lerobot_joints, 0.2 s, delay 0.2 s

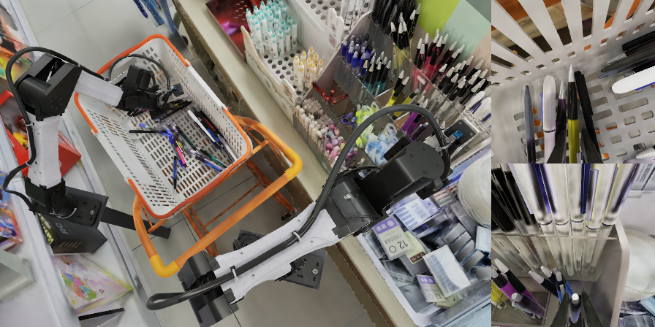R joints -47 61 55 -20 -5 -2, 258 -560 283, 69 -60 -42, -66 -75 0, 10. L joints -13 138 63 11 13 45, 425 178 -142, 38 -30 -88, -84 -51 -18, 13. Camera -11 -356 907, 25 20 -95, 25 -96 -14
{"right_j1.pos": -46.6, "right_j2.pos": 60.7, "right_j3.pos": 55.1, "right_j4.pos": -19.7, "right_j5.pos": -4.8, "right_j6.pos": -2.0, "right_grip.pos": 11, "left_j1.pos": -12.8, "left_j2.pos": 137.9, "left_j3.pos": 62.6, "left_j4.pos": 11.4, "left_j5.pos": 12.6, "left_j6.pos": 45.3, "left_grip.pos": 14}

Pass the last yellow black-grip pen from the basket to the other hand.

{"right_j1.pos": -46.8, "right_j2.pos": 59.9, "right_j3.pos": 54.0, "right_j4.pos": -19.3, "right_j5.pos": -5.6, "right_j6.pos": -1.8, "right_grip.pos": 0, "left_j1.pos": -13.1, "left_j2.pos": 138.0, "left_j3.pos": 62.6, "left_j4.pos": 10.4, "left_j5.pos": 13.1, "left_j6.pos": 45.2, "left_grip.pos": 14}
